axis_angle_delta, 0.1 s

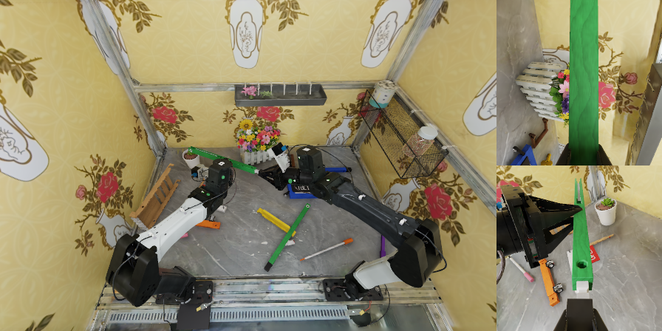R 324 9 299, 41 82 -39, 80 -53 -28, 18. L 402 156 276, 95 -3 -31, 31 -4 95, 20. Camera -140 64 889, 65 0 -76, -1 -100 -1

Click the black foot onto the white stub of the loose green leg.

right position: 0.4 0.2 0.0; rotation: -0.23 0.96 -0.15 0.2; gripper: 0.0
left position: -0.1 -0.2 0.1; rotation: -0.29 0.02 -0.96 0.7; gripper: 0.0
